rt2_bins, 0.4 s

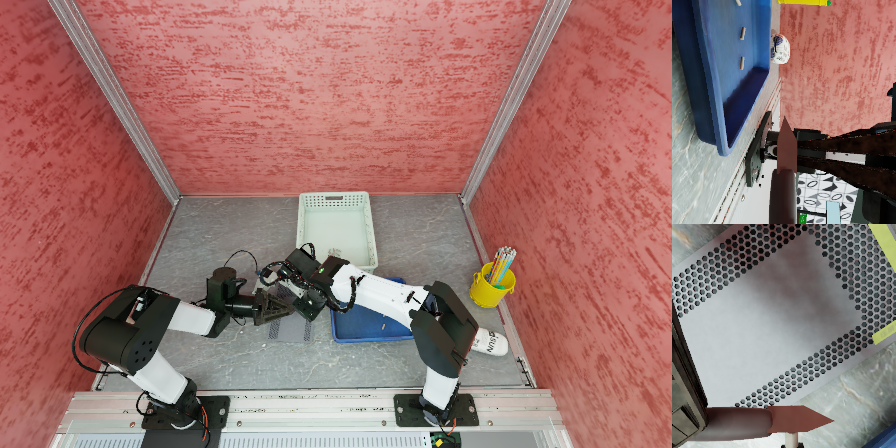R 233 14 99, 18 25 -95, 81 -58 -1, 3. L 221 65 103, -4 -99 -14, 1 -14 99, 10. Camera -133 -58 888, 64 -1 -77, -1 -100 0

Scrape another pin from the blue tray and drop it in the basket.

0 141 112 131 126 130 117 255 128 128 128 128 128 127 255
